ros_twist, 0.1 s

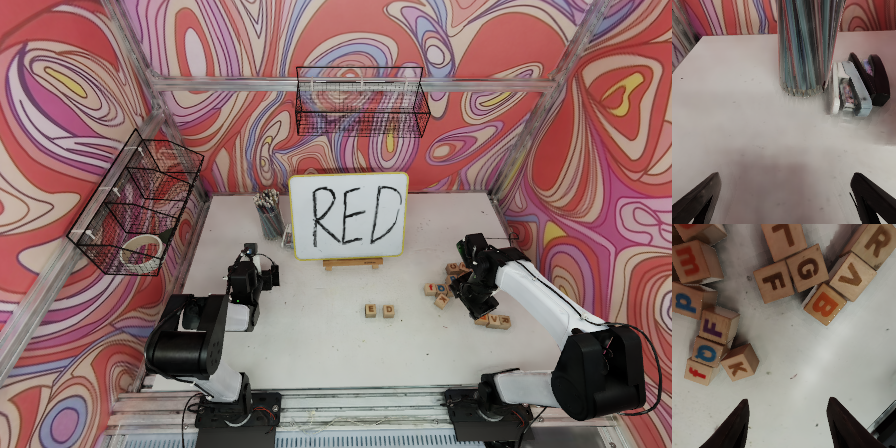R 223 -285 99, 7 -8 -99, -91 -42 -4, 57. L 380 306 64, 89 7 -46, 5 -100 -5, 94. Camera -133 72 882, 64 -1 -77, -2 -100 0

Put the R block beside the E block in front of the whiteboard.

right_twist: {linear: {x: -0.010, y: -0.091, z: 0.000}, angular: {x: 0.04, y: 0.02, z: -0.35}}
right_gripper: {position: 0.058}
left_twist: {linear: {x: 0.000, y: 0.000, z: 0.000}, angular: {x: 0.00, y: 0.00, z: 0.00}}
left_gripper: {position: 0.094}
